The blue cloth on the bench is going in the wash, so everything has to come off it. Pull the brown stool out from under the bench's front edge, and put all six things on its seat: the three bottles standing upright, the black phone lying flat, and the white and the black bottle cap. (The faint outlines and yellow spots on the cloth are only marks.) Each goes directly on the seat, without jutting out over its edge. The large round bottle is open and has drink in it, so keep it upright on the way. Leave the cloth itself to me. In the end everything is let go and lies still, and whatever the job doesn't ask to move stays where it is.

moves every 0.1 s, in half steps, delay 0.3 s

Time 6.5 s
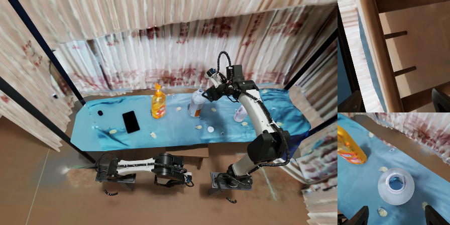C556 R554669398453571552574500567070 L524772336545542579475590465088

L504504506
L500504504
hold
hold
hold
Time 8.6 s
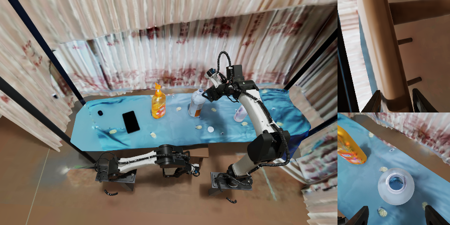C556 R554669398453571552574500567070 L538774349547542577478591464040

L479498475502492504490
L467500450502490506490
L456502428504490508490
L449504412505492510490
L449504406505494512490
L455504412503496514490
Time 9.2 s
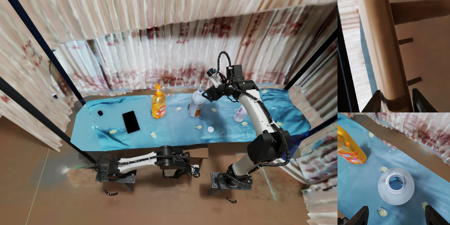C556 R554669398453571552574500567070 L536774345545541579480591464039

L453506410503500518490
L453506408503504522490
L451506404503506524490
L460506428501508524490
L462504426503508526490
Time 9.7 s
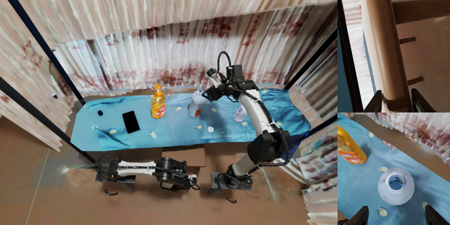C556 R554669398453571552574500567070 L530774331543538582482592466037

L464502420504510530490
L461502406504512532490
L465498396504516530490
L470494391503518528490
L476492389503518526490
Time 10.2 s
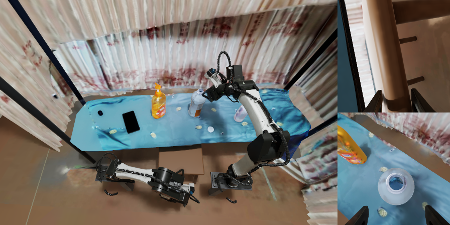C556 R554669398453571552574500567070 L526774318543537583483593467036

L480492413501516528490
L480492413501514526490
L477494411501512526490
L477494401501512524490
L476496413501512522490
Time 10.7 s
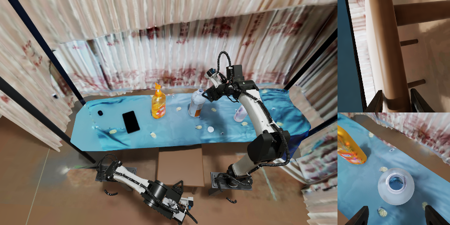C556 R554669398453571552574500567070 L525773301548536580482593469035

L470500415505512522490
L464504420507510522490
L464504416509508522490
L464502426507508524490
L462502418507510524490
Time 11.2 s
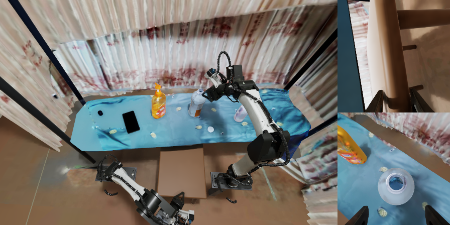C556 R554669398453571552574500567070 L526772284553538576481592467034

L457502412509510524490
L457502406509510524490
L456502422509508526490
L452500422511508525490
L450498420513508527490
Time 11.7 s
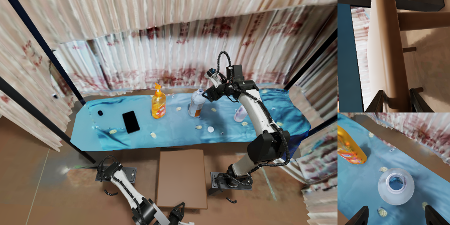C556 R554669398453571552574500567070 L526772270556537574483593466034

L452498432515506527490
L456502432511508525490
L458508432507510522490
L461508452507508524539
L462508466509506524539
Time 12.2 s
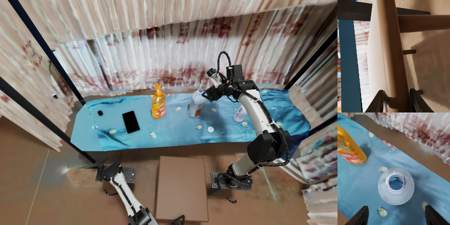C556 R554669398453571552574500567070 L525773255559537572484593466033

L463506480509506522532
L470504504515502517500
L475506519517500515500
L477504521517500515500
L481502519515500511500
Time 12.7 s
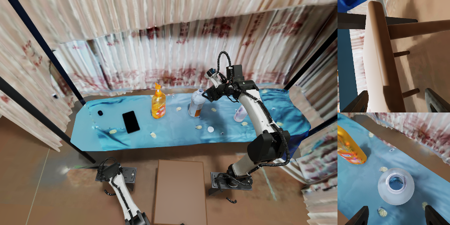C556 R554669398453571552574500567070 L522773244560542568479590463071

L474488509517496511500
L466474500519492513500
L469444486506484502500
L469414480494480492500
L478392495483478485500
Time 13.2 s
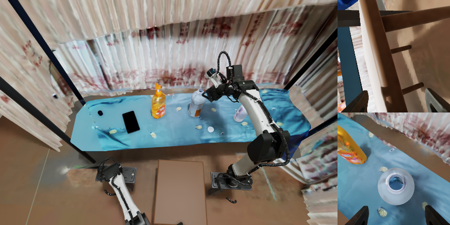C556 R554669398453571552574500567070 L520774246557541571473591469071

L487378511477476479500
L497360524475476477500
L503356528475478477500
L507396524481482483500
L509440520487486487500
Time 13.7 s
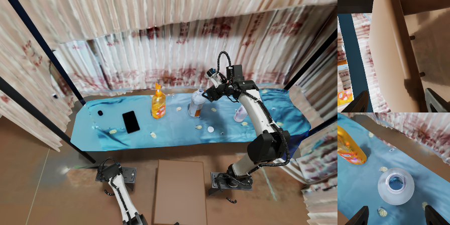C556 R554669398453571552574500567070 L514760247550542576479591464071

L507472510491492490500
L500480508496494494500
L500480506496496494500
L502478504496496494500
L502478504496496496500
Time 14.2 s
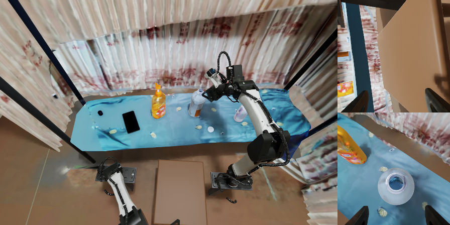C556 R554669398453571552574500567070 L515750249548544576486590458071

L506478500496496496500
L506480500
L504488500
L502496498
hold
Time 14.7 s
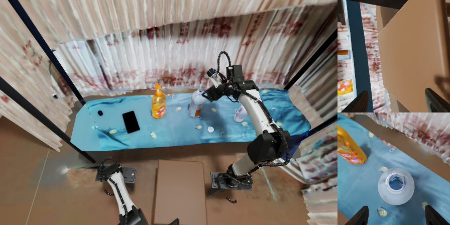C556 R554669398453571552574500567070 L515748250547544577489589456071

L502500496
L502500496
L502502496
hold
hold
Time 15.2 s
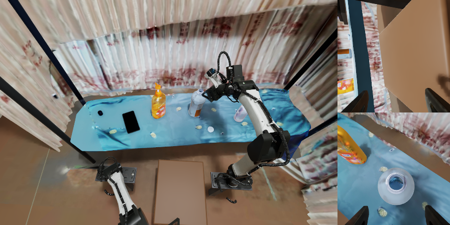C556 R554669398453571552574500567070 L515747250546544577489589456071

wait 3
R495504514502502500500
R487506527504504500500
R482514533
R476518537
R476518535
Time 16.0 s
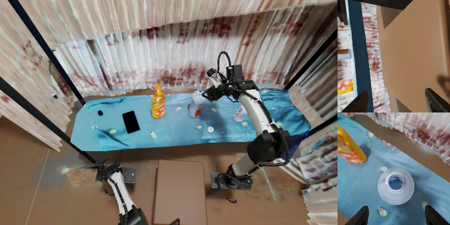C556 R554669399453572552574500567070 L515747249547544577489589456071

R476518535
R476518531
R477518529
R481516525
R485514521
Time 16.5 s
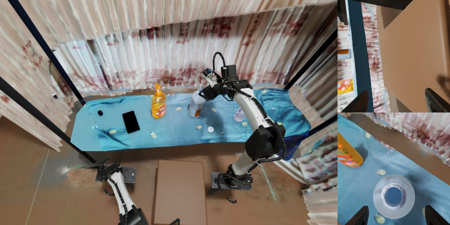C556 R550674403454572552574499567070 L515747249547544577489589456071

R487514517500502502500
R485516513
R485516513498500502500
R485514511
R489510511
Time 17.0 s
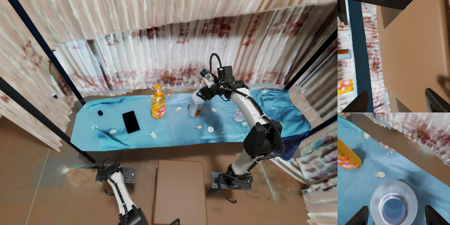C556 R548677405454572552574499567070 L515747249547544577489589456071

R490504509
R490502509
R490502507
R492502506
R492502506
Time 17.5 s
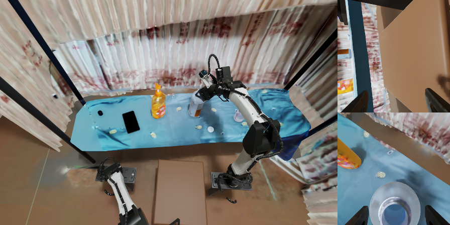C556 R547679406454572551574499567070 L515747249547544577489589456071

R494502506
R494502504
R496500502
hold
hold
hold
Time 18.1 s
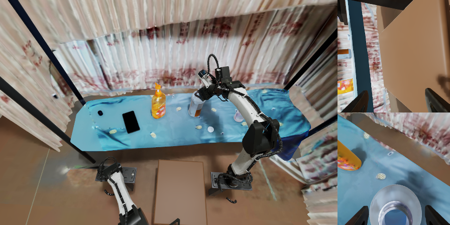C556 R546679407453572552574500567070 L515747249547544577489589456071

hold
R502500500500500500460
R502500500500500500460
R502500500500500500460
R502500500500500500464
R502500500500500500464
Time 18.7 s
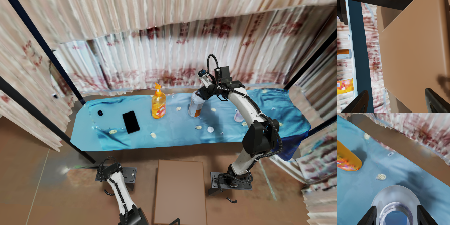C556 R546679407453572552574500567043 L515747249547544577489589456071

R502500500500500500464
L491490520492492492500
L484478543481484487500
R502496492494498498490 L475466563475472481500
R503492482490498499490 L485444561465464472500
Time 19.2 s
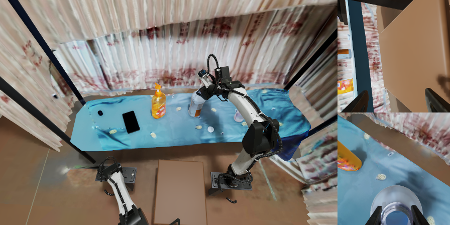C556 R546679407453572552574500567036 L515747250546544577489589456071

R503490480488498497490 L500442538462466468500
R500470468486494497490 L496454542462462466500
R498452460484492497490 L486468549462458466500
R491426448490484501490 L481474555462456468523
R485404443498476504490 L487474551462454466523
